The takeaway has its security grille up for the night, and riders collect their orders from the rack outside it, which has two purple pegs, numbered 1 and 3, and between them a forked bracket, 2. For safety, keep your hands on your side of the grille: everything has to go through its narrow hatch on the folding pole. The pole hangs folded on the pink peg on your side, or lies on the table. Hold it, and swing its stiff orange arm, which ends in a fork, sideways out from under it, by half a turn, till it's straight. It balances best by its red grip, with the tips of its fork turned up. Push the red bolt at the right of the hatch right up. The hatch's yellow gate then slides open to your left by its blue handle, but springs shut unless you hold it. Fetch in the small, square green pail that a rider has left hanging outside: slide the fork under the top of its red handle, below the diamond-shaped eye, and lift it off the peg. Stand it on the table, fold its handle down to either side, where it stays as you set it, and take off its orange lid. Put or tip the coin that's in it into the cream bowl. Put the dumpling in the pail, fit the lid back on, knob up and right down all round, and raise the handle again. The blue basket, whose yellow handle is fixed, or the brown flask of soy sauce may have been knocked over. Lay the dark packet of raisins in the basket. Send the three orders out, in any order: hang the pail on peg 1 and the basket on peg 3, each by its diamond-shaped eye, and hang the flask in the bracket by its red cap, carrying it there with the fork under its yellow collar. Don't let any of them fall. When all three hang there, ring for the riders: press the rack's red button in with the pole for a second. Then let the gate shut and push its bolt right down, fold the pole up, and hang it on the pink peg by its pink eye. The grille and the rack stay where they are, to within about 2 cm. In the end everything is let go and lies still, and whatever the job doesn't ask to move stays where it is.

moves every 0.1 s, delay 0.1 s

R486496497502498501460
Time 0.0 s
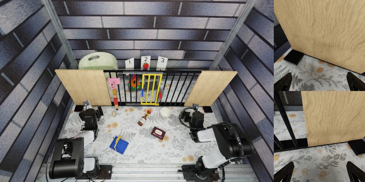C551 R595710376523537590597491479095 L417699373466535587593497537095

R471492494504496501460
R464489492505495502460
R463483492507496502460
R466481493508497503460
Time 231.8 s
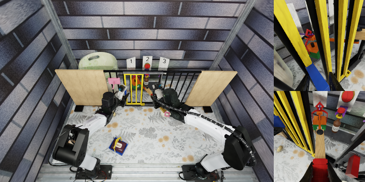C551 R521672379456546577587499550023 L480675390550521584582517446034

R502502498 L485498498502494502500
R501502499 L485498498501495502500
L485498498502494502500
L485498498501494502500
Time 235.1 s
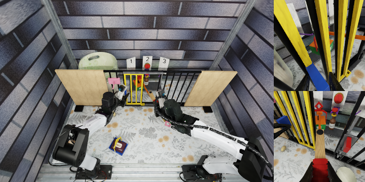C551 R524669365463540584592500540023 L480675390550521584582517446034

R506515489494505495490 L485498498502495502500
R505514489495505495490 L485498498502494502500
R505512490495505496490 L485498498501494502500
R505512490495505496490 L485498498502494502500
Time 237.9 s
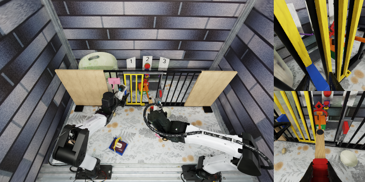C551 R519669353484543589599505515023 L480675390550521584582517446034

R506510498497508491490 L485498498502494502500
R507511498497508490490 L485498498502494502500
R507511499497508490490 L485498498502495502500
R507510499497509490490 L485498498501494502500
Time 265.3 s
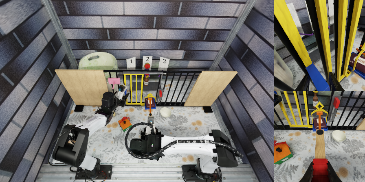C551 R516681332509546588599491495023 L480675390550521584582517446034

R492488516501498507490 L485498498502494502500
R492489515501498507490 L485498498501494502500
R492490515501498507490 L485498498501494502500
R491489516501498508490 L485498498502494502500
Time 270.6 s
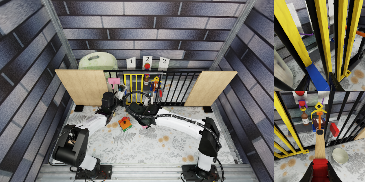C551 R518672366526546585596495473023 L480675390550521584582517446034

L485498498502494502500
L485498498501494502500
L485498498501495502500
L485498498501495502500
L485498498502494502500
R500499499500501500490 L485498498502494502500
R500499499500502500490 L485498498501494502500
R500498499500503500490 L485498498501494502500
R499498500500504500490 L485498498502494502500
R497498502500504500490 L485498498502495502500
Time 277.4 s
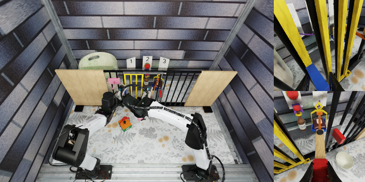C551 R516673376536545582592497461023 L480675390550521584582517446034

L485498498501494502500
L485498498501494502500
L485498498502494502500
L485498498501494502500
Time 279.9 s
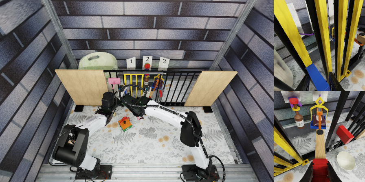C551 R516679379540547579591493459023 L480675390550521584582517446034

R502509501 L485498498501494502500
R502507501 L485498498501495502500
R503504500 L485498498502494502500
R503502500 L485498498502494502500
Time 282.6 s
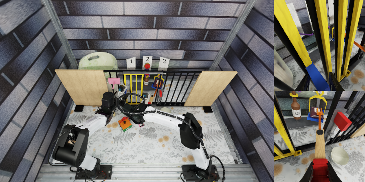C551 R517686371541544580591480464023 L480675390550521584582517446034

R492478459501485510490 L485498498501494502500
R499476454501483512490 L485498498502494502500
R503476451501482513490 L485498498502494502500
R501475452501481515490 L485498498501495502500
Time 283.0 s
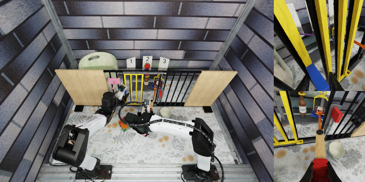C551 R518683358529544585595482476023 L480675390550521584582517446034

R503481453501483514490 L485498498501494502500
R507488453500485512490 L485498498502494502500
R501492454498487509490 L485498498502494502500
R494494452497488507490 L485498499502494502500
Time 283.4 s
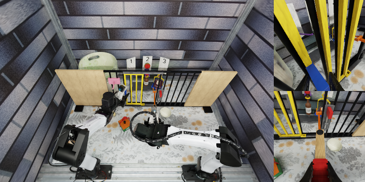C551 R523678345515543589599491488023 L480675389551521584582517446034

R487495444494484504490 L486498500501494502500
R488496436491480502490 L486498502501494501500
R499499442488478500490 L498497506502491501500
R517504460486482497490 L510497508502489501500
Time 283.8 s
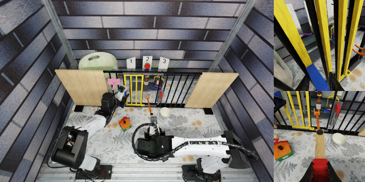C551 R519677329499546589600492505023 L480675388551521583582518445034

R528508465484479493490 L524498508502489501500
R528509462482475492490 L534498508501491500500
R529510462480472491490 L538498508501493500500
R529511462480470491490 L539498507500493499500
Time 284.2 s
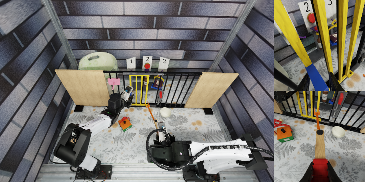C551 R529678320487556582597489523023 L490675388548521585583520448034

R528511463481470491490 L538498505501494499500
R527511463482470493490 L536498502501494499500
R525510464483470494490 L524502487499496500500
R524509464483471494490 L515506471498498501500
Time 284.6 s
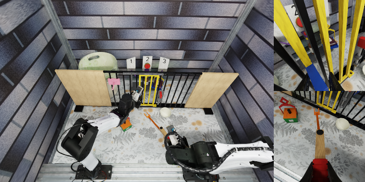C551 R540679312472568568588489547023 L504675388547521586584521449034

R514508471486477495490 L505513456493505503500
R504508478490483496490 L499519444489511505500
R497507484493488497490 L488517444485518507467
R494506487494491499490 L483518447482523508467
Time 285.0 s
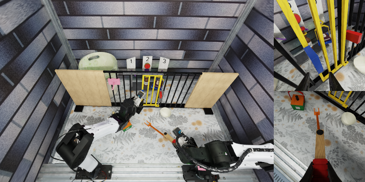C551 R546680307465574557579491561023 L504676377549526584581522446024

R494504488494493501490 L474522452480527510486
R494503489494494501490 L464528456477529511500
R494502491495495502490 L461536455475531512500
R495500493497497502490 L463536453475532512500
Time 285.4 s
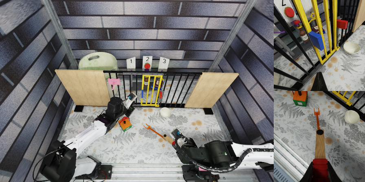C551 R546681305464577553576491564023 L491677369559539570570519431000

R495499496498498503490 L467528457477531509500
R496498498 L469520462481530506500
R497498500 L474523470483526504500
R498498501 L479530474483522502500
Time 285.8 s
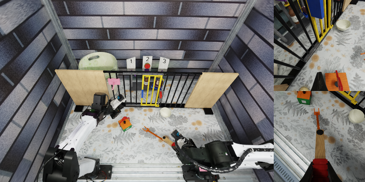C551 R545681304462577550574494567023 L474683364564557550553513417000

R499499501 L487536473483519500500
L492537474485516499500
L500524477489513498500
L506511481493509496500
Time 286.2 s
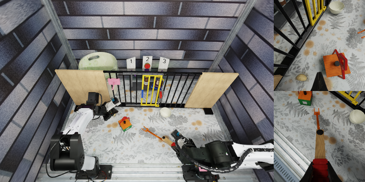C551 R545681303461577550574494567023 L465696361566568532541503409000

L510500485496507495500
L510497488496505495500
L510498488495504495500
L509498488495503495500
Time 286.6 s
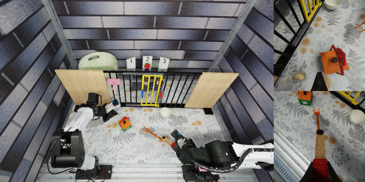C551 R545681303461577550574494567023 L466696359567568530538503408000

L508498490496503495500
L506498493497502497500
L505499496498501498500
L503500498
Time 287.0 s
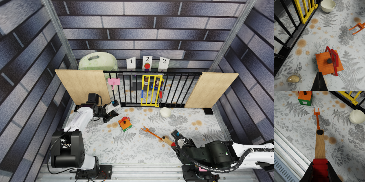C551 R545681303461577550574494567023 L467696357571566526536498407000

L501500500
hold
hold
L506504505501500500500
L512508510502499500500
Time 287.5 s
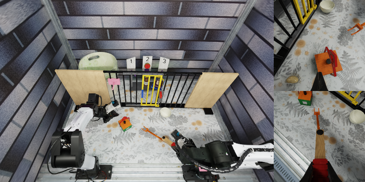C551 R545681304461577550574494567023 L468695357571566526536497407000

L517514509501499500500
L518520506499499501500
L513520499497498502500
L509516495498497503500
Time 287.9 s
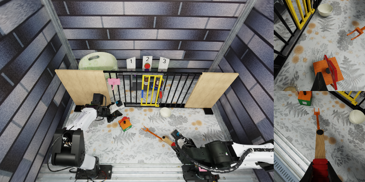C551 R545681304461577550574494567023 L474697358573564524533498406000

L505512491499496503500
L505508489500496503500
L506504487502496503500
L508503487503496502500
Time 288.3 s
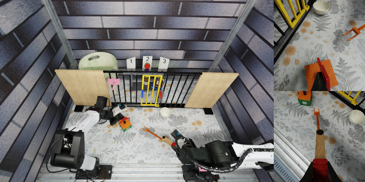C551 R545681304461577550574494567023 L478700354573565522533495406000

L508508486503496502500
L508510487503496502500
L507513489503496502500
L507514490504495502500
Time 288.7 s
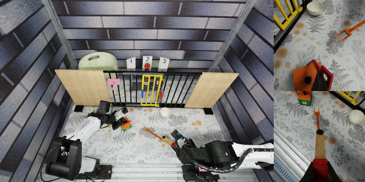C551 R545681304461577550574494567023 L483701347573564522532496405000

L506517492504495502500
L506519494504496502500
L503522494503496502500
L502525492501497503500
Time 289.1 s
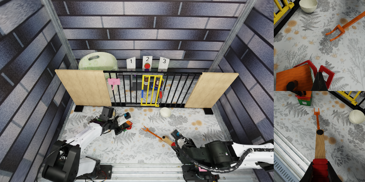C551 R545681304461577550574494567023 L486706342573564522532496405000

L499519496502497503500
L498510502503496503500
L494496503500495504500
L491488498497495506500
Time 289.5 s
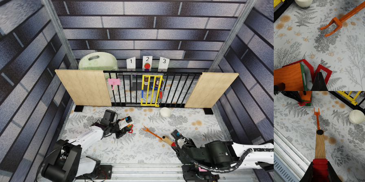C551 R545681304461577550574494567023 L487711338573565521532495405000

L487480500496494509500
L485475505497492511500
L481479512495490516540
L477485515493488520540
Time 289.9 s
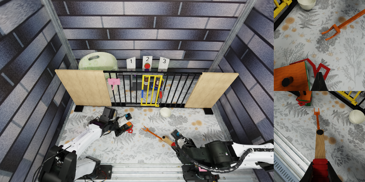C551 R545681304461577550574494567023 L486703339569569522535495407007

L476491518491487522526
L476498517490487522500
L477503514491488520500
L480506508493491516500
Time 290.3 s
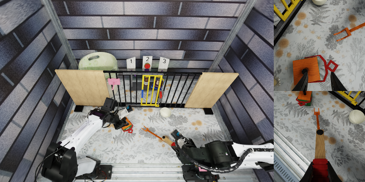C551 R545681304461577550574494567023 L482696346555580523544495410040

L482505507495492514500
L485504508496493513500
L487502511497493512500
L487501511498493511500
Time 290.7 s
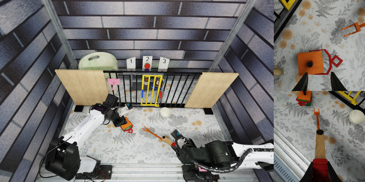C551 R545681304461577550574494567023 L479696348546587521549495413040

L487501510498493510500
L488501510498494510500
L488500511498494510500
L490501508499495509500
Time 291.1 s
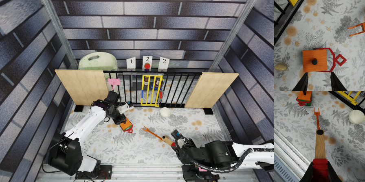C551 R545681304461577550574494567023 L477695351539590520553496416040

L491503505499496507500
L492504503500497506500
L492504504500497505500
L493503505501497504500
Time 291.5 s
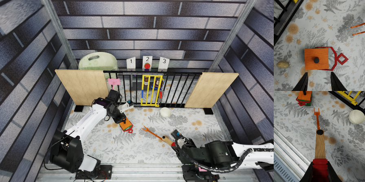C551 R545681304461577550574494567023 L477695351536591519554496416040

L494503505501498504500
L495502504501498503500
L496501504
L498500503
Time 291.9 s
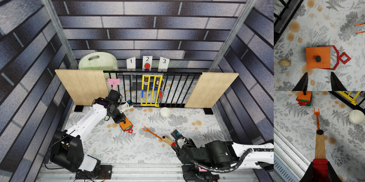C551 R545681304461577550574494567023 L475696352533592520556498417040

L499499502
hold
hold
hold
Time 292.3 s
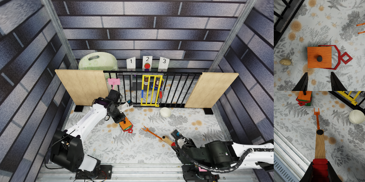C551 R545681304461577550574494567023 L475696352532592521556499417040

L503508504502500499500
L506517508503500499500
L506527507
L504535502499499500500
L503528499
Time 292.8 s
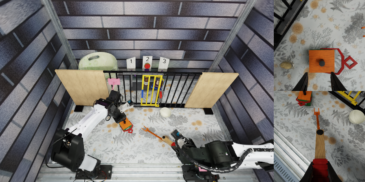C551 R545681304461577550574494567023 L476699354533592522557500418040

L503522500
L504519500
L503521498
L502519497
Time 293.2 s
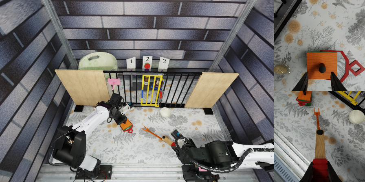C551 R545681304461577550574494567023 L477705354533592523557500418040

L501516497499501501500
L501514498
L501516497
L501518495
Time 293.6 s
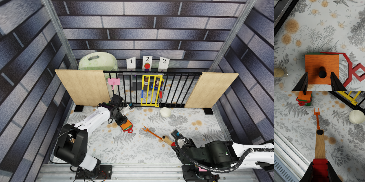C551 R545681304461577550574494567023 L477708355533592523557500418040

L501518494
L500515495
L500512496
L500509496
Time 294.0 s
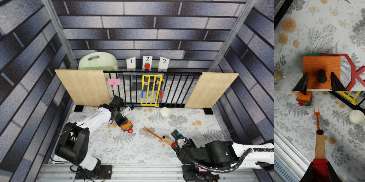C551 R545681304461577550574494567023 L478711355533592522557500418040

L499509495
L499509494
L499509493
L499507494
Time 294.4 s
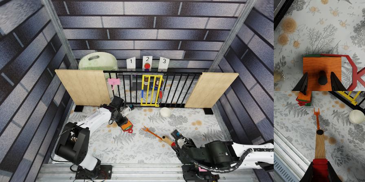C551 R545681304461577550574494567023 L478712355533592522557500418040

L500504497
hold
hold
L500500500499500500461
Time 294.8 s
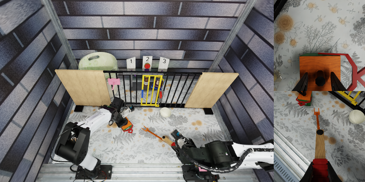C551 R545681304461577550574494567023 L477713354532592522557499418040

L499500500499500500461
L500500500499500500482
L500499500499500500487
L499499500499500500487
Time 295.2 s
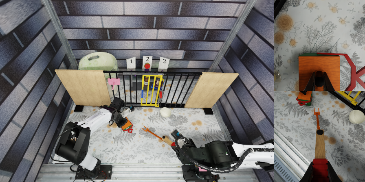C551 R545681304461577550574494567023 L477714354532592521557499418015

L499499500499500500487
L500499500
hold
hold
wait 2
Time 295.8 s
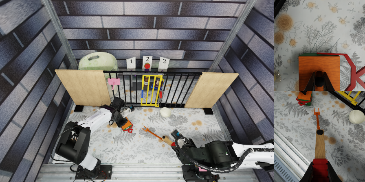C551 R545681304461577550574494567023 L478713354532592521557499418015

hold
L498494494498500501490
L496488489495501502490
L496475491497502501490
L497462495501503499490
